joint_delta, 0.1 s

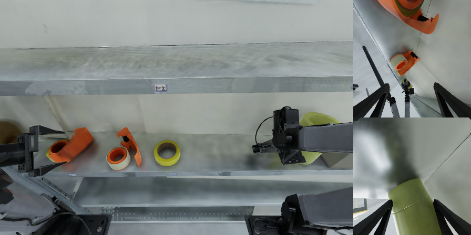R joints -8 78 26 -3 35 -104, 267 -438 51, 37 -62 -69, 90 7 43, 84. L joints 59 71 48 -78 52 -21, 187 370 159, 61 -51 -61, 76 14 64, 91. Camera -90 -5 557, 72 2 -69, 1 -100 -1

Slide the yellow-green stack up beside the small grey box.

R449530508543464462501 L500500500500500500501
